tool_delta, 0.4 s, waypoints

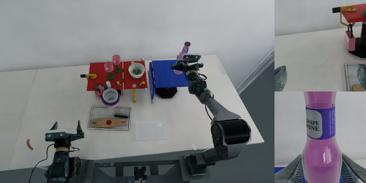R 251 616 616, -8 17 98, 100 0 8, 48. L -328 742 289, -14 23 96, 99 11 12, 100. Camera 916, 1 84 54, 100 -1 0

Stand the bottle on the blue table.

R500505501499501500489 L500500500
